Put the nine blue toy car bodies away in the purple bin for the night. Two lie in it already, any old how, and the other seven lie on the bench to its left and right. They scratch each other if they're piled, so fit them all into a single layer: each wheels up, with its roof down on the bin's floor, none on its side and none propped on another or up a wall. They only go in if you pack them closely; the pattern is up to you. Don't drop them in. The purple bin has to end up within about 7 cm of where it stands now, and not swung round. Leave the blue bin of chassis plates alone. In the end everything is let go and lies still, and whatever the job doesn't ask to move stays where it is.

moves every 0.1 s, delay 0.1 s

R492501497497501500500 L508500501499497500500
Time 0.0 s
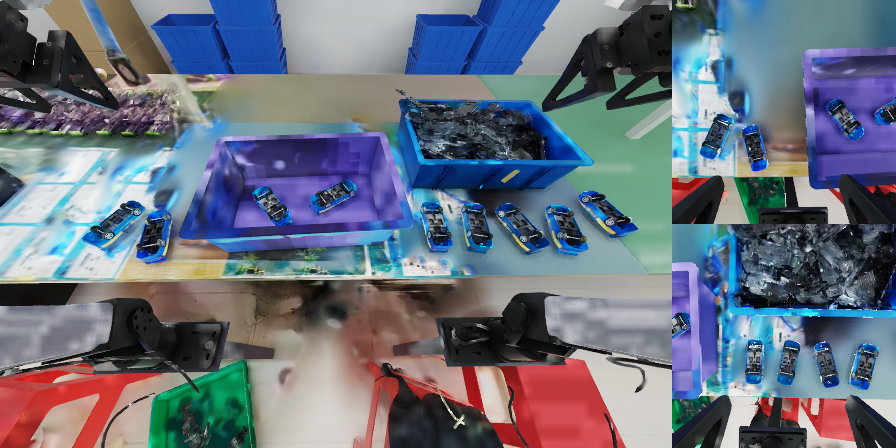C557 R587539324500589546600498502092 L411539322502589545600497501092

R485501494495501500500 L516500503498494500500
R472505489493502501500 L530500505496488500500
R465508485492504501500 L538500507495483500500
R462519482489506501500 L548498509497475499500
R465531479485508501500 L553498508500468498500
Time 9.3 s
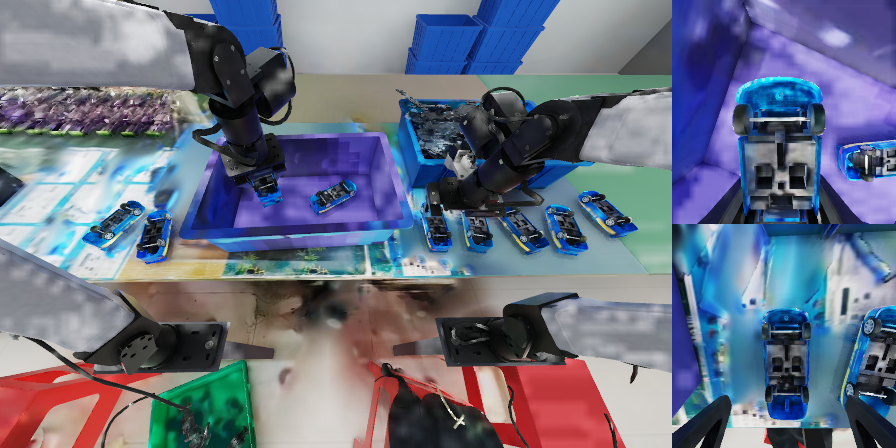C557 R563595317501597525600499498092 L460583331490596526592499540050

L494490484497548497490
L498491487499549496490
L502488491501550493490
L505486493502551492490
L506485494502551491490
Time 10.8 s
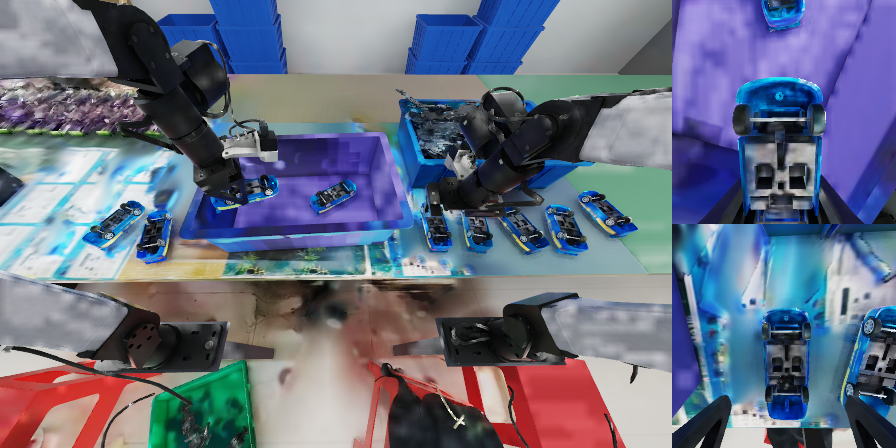C557 R563595317501597525600499498092 L452583320519598500533494406050

L500503481496538492490
L499514481496531491490
L498519482497521492490
L500521485497513492490
L505510494500508491490
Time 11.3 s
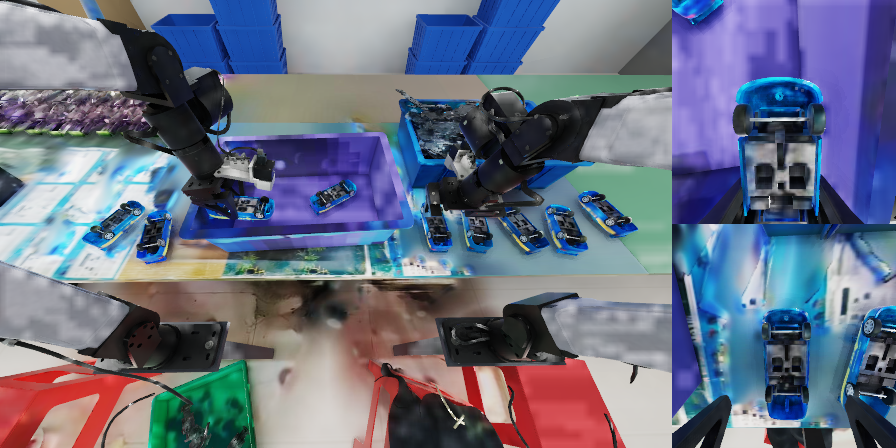C557 R563595317501597525600499498092 L449589314517598487495488401050

L507501500501505491490
L508495502501503491490
L508494500500502491490
L508494499499501492490
L508494498499501492490
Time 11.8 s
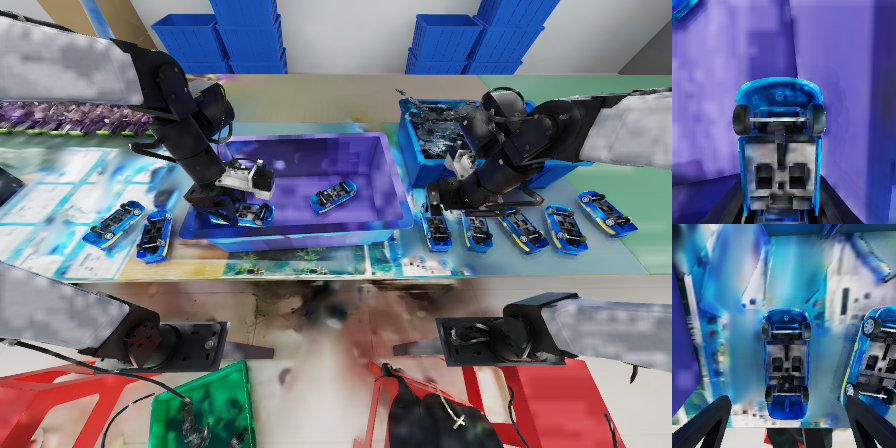C557 R563595317501597525600499498092 L449592313517598488491489401050

L508494498499501492490
L508494498499501492490
L508494497499501492490
L508494497499501492490
L508494497499501492490
L508494497499501492490
L507494497499501492490
L507494497499501493490
L505495497499501494490
L505495497499501495490
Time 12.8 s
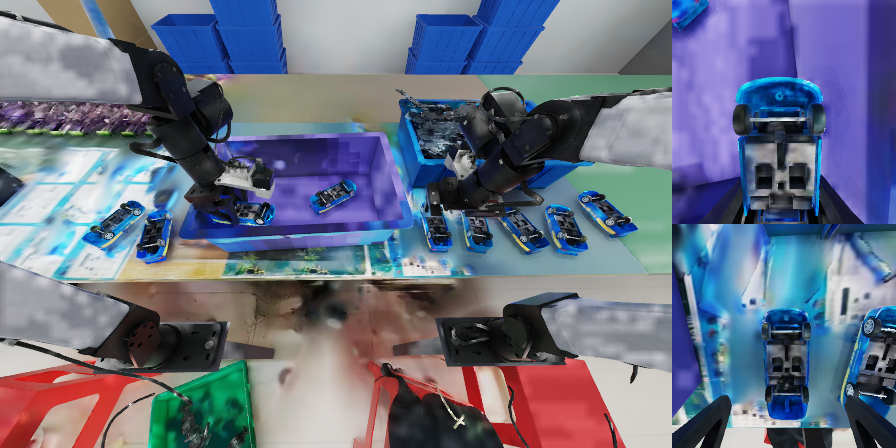C557 R563595317501597525600499498092 L450592314520597487490489401050

L504495497499501496490
L504496497499500496490
L504496497499500496490
L504496497499500496490
L504496497499500496490
L504496497499500496490
L504496497499500496490
L503496498
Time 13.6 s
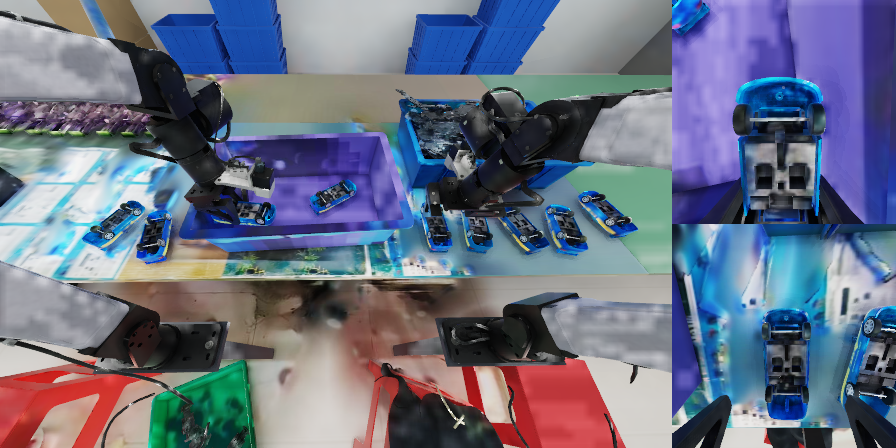C557 R563595317501597525600499498092 L450592313522597487490489401050

L502497498
L501497498
L500497498
L500497498
L499497498
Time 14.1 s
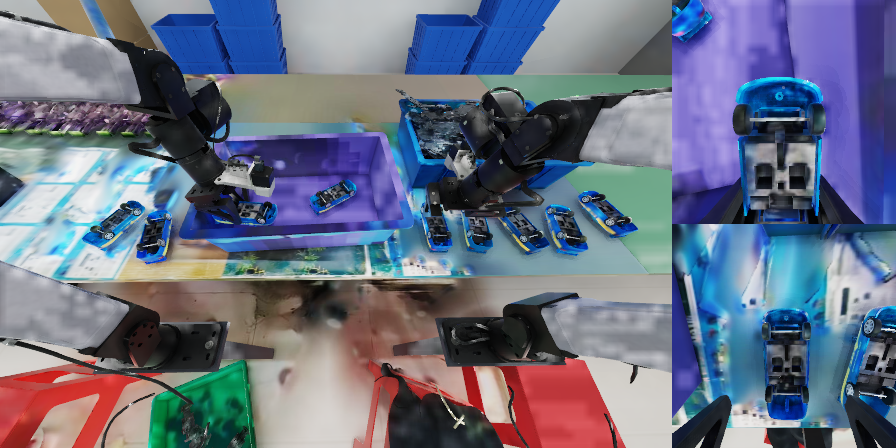C557 R563595317501597525600499498092 L451591313524596486489489401050

L499504499501500500490
L499510500501499500490
L500517501501498500490
L500520504502497500490
L501523506503497500490
L501523506502497500490
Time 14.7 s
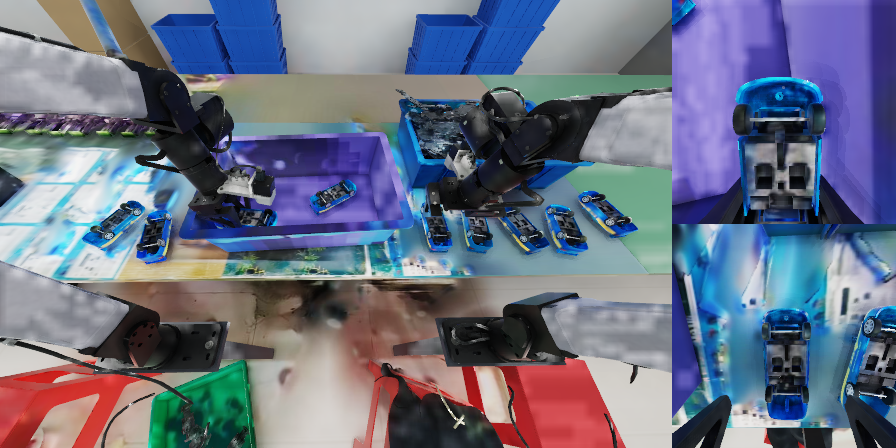C557 R563595317501597525600499498092 L450597312524596486489488401050

L501520507502498500490
L501517508
L501515506
L501514505
L501514504
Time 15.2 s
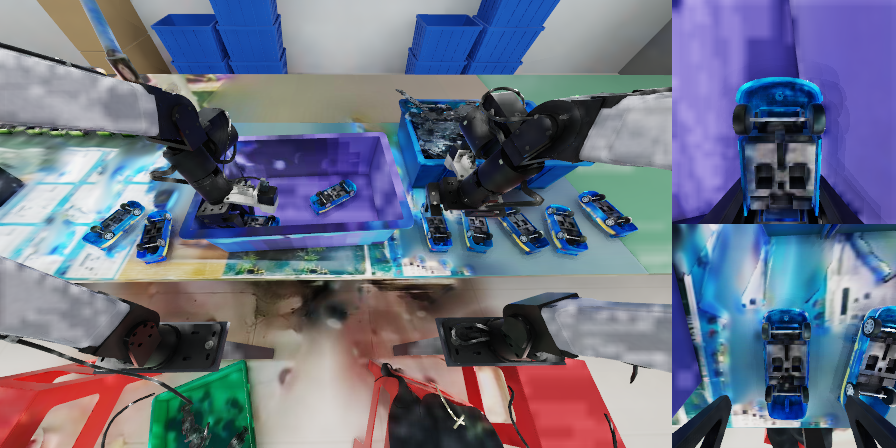C557 R563595317501597525600499498092 L451603312524596487489490401050

L501511504
L500511503499497501490
L500511502499497501490
L500511500499497501490
L500509500499497501490
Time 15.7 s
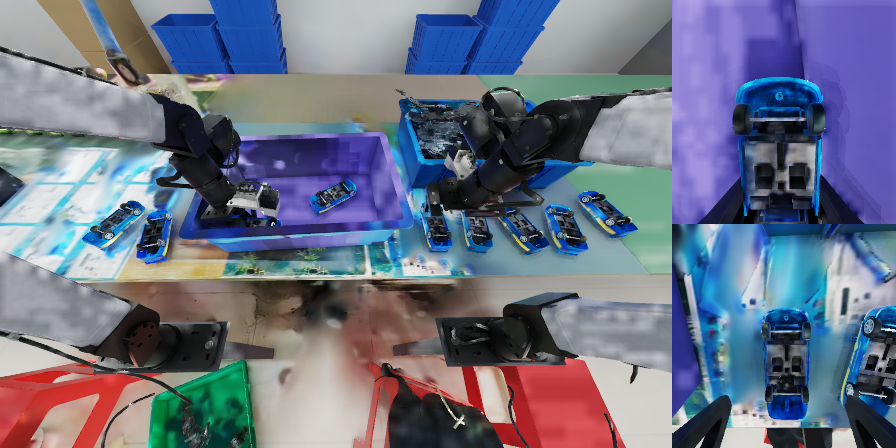C557 R563595317501597525600499498092 L451606312524596488489490401050

L500506502
L500504503
L500504502499497501490
L500504501499497501490
L500504501499497501490
L500504501499497501490
L500504501498497501490
L500504501498497501490
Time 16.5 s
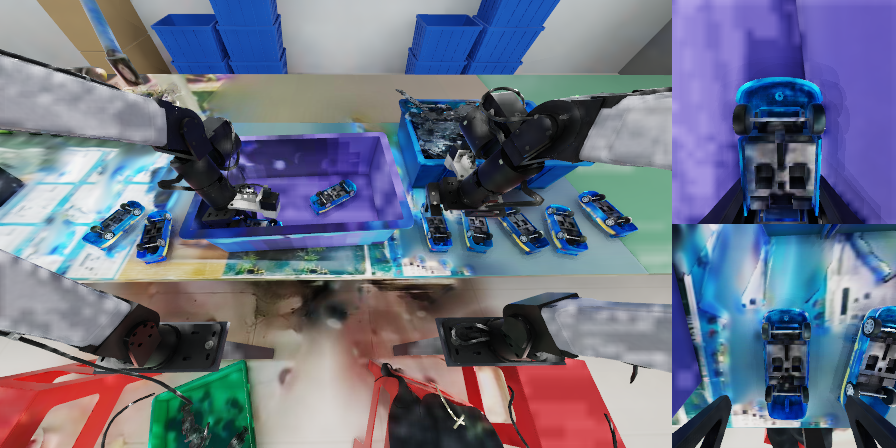C557 R563595317501597525600499498092 L451607312524596488489490401050

L500504501
L500502502
L500501502
L500501502
L500501502
L500501502
L500501502
L500501502
L500500502
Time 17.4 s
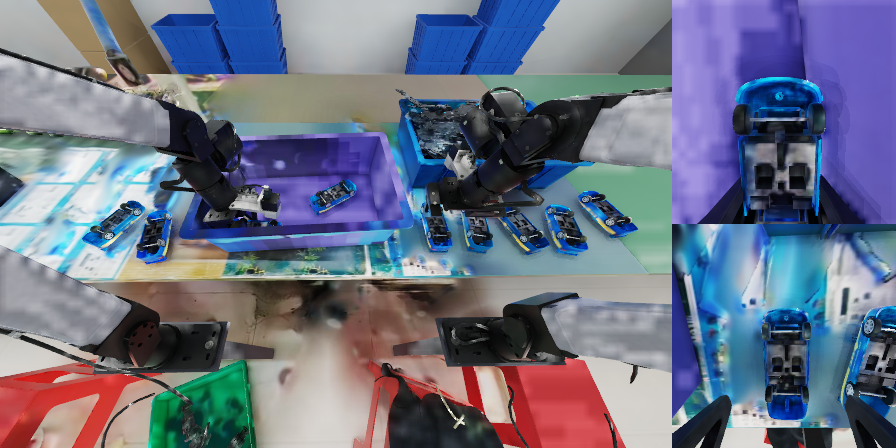C557 R563595317501597525600499498092 L450608312524596487491488401050

L500500502
L500499502
L500499503
L500499502
L500499502
L500499503
L500499502
L500503503
L500507502
L500506502
L500505501
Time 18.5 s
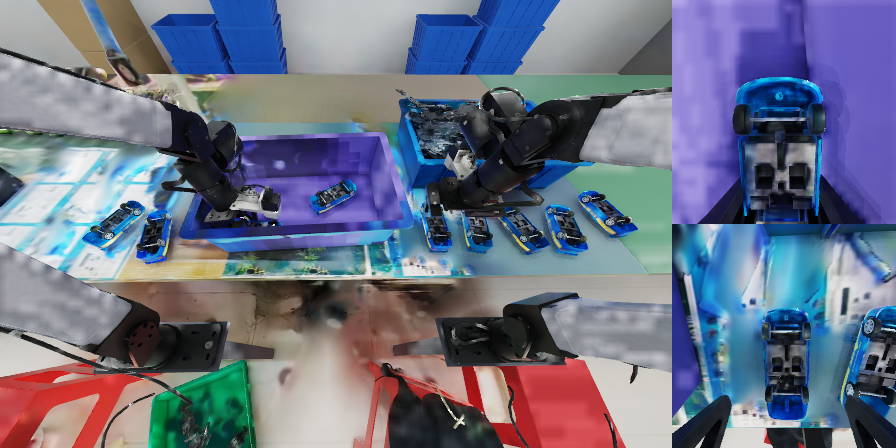C557 R563595317501597525600499498092 L451608312524596487492488401050

L500505501501500501514
L500505501501500501512
L500505501501501501509
L499504499
L499504499
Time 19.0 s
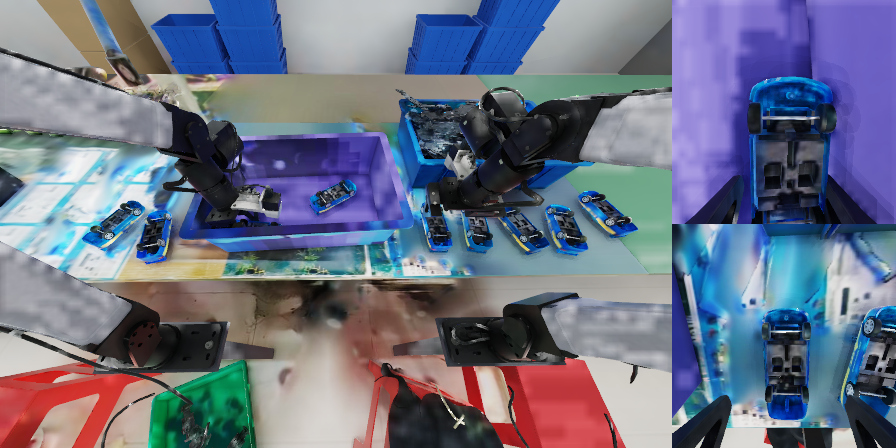C557 R563595317501597525600499498092 L451609313524596487492489401061

L499504499
L499495499
L499486499
L499481499
L499476499
L499473498
L499471497
L499465497
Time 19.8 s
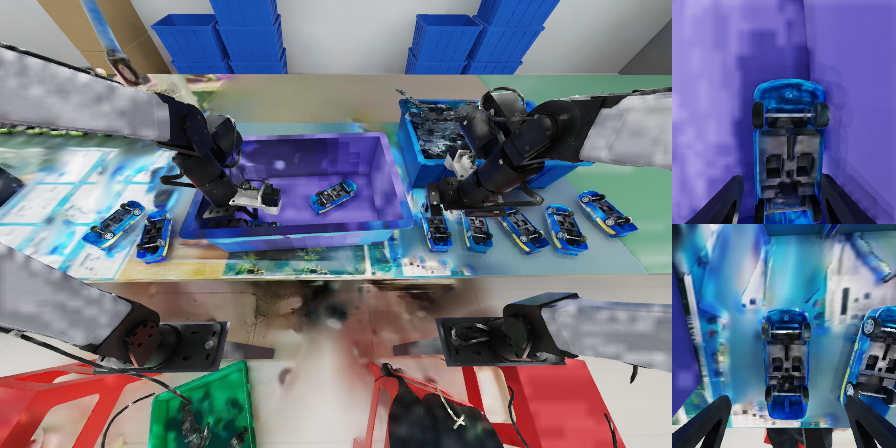C557 R563595317501597525600499498092 L451605313524596487492488401061

L499460497
L502450498500499501500
L504443498500498501500
L520443505501491501500
L535447511501484502500
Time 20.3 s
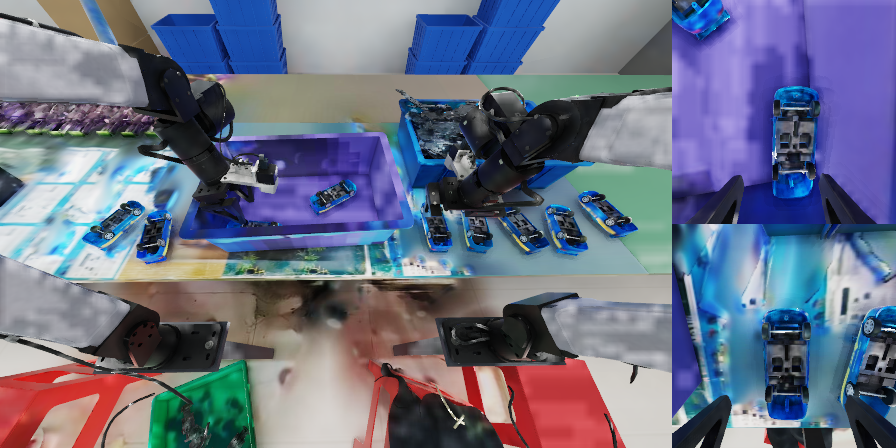C557 R563595317501597525600499498092 L452591317525596490495491401061

L552464518501476503500
L560481525500470504500
L560498531499465505500
L560502539501463506500
L559504542505465505500
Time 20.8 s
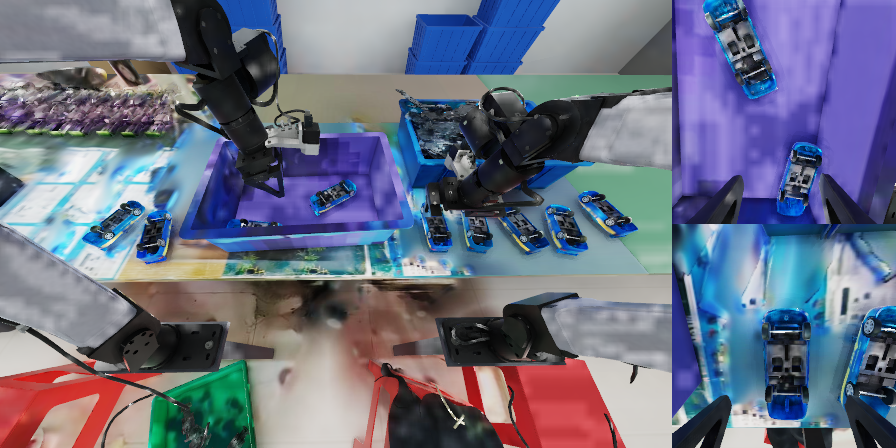C557 R563595317501597525600499498092 L475581325525597497521491403061

L558507542508468504500
L547516533508475504500
L539522526507481503500
L527520520507488502527
L522515518508492501527
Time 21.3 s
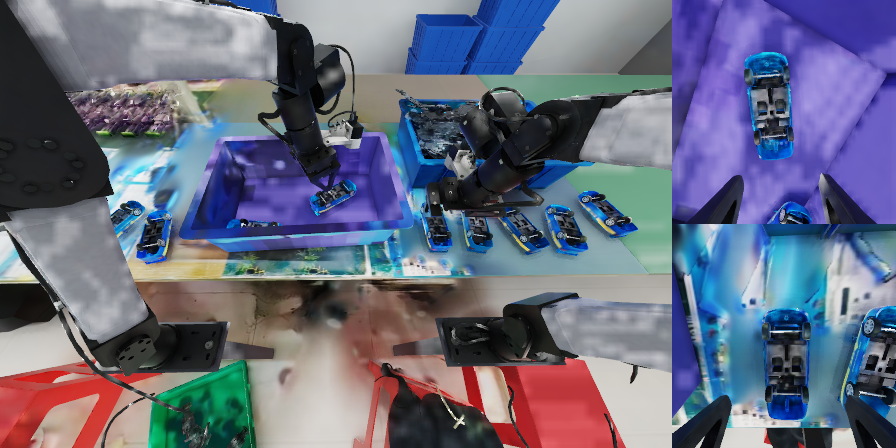C557 R563595317501597525600499498092 L494589334519598503549493413067

L516504516509496500515
L513498514508498500500
L510496512508499500500
L508496511507500500500
L508496510507500500500
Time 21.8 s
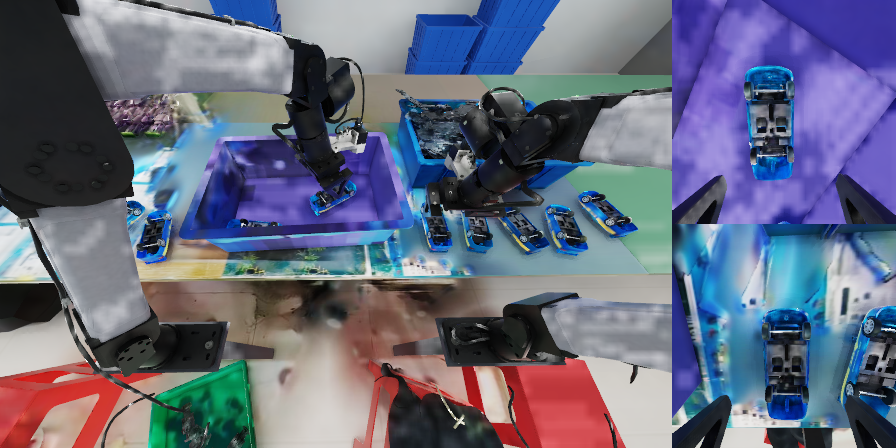C557 R563595317501597525600499498092 L497593336519598505554494416088

L507496510507500501500
L507496510507500501500
L507496509507501501500
L507496509506501501500
L507496509506501501500
L507496509506501501500
L507496509506501501500
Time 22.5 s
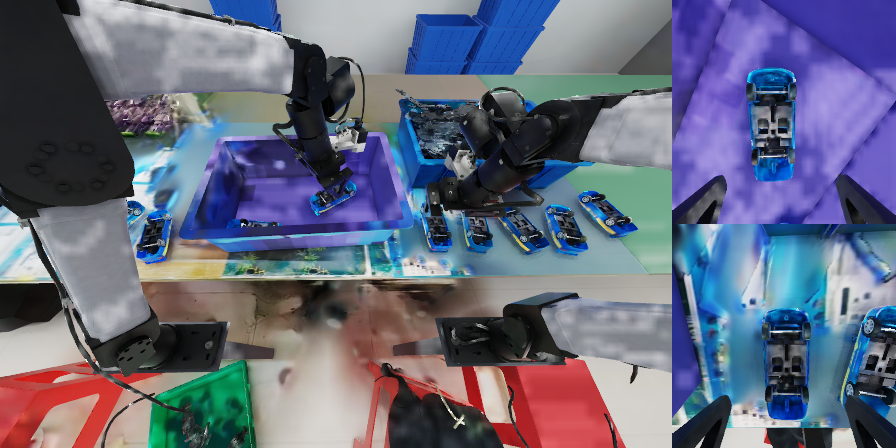C557 R563595317501597525600499498092 L497592336519598506554494416088

L507497508506501501500
L506497507506501500500
L505498506505501500500
L504498506505501500500
L504498505504501501500
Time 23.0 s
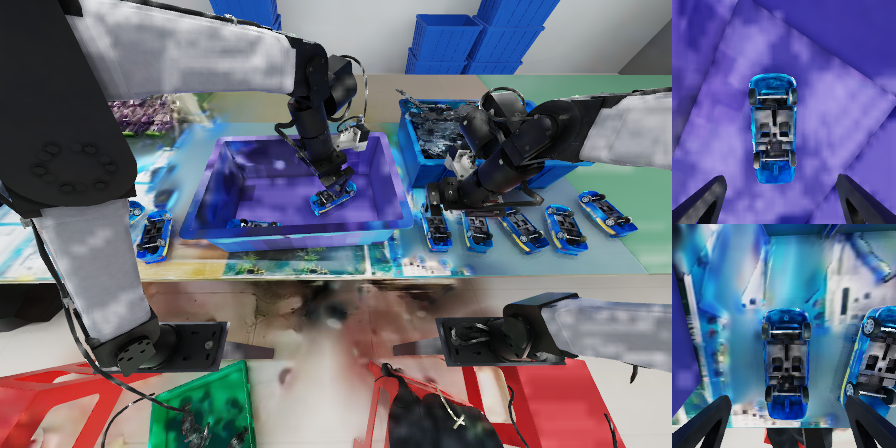C557 R563595317501597525600499498092 L498592337519598507554496416088

L504498505504501501500
L503498505504501501500
L503498505504501501500
L504498505504501501500
L504498505504501501500
L503498505504501501500
L503498505504501501500
L504498505504501501500
L505503508505501500500
L507508511506501499500
L507516512506501499500
L505525511504501500500
L502532508503501502500
L501531506503500502500
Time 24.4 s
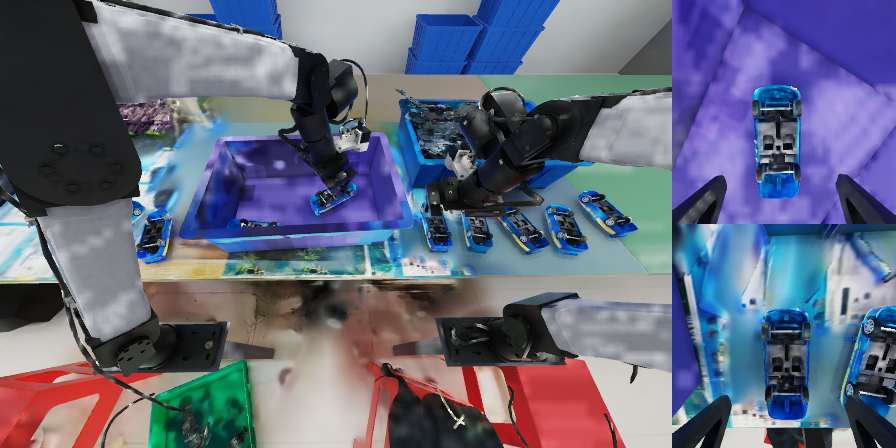C557 R563595317501597525600499498092 L500595339521597510554497416088

L500525506503500501500
L501519506504500501500
L501516506504501501500
L500516505503501501500
L499516503503501502500
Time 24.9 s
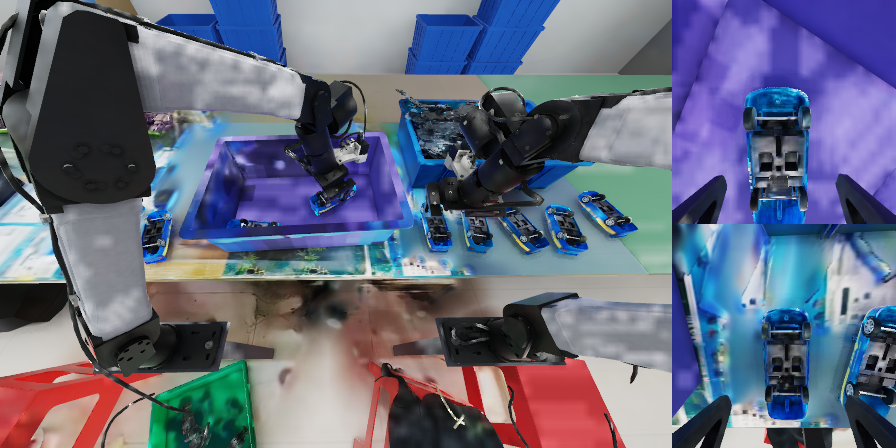C557 R563595317501597525600499498092 L500603340521597510554497416088

L498516502502500502500
L497516501
L497515501502500502500
L497512501502501502500
L498509502502501502500
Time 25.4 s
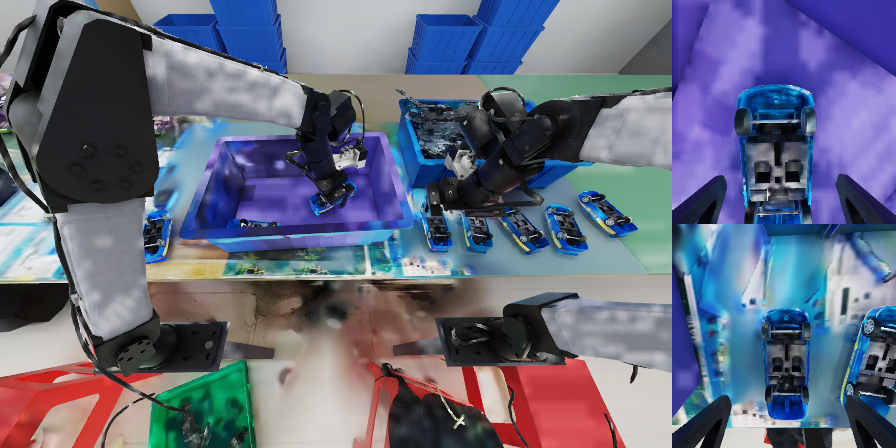C557 R563595317501597525600499498092 L499606339520597509554497416088

L499507503502501502500
L498507503502500502500
L498507503502500502500
L499506503502500502500
L499505503502501502500
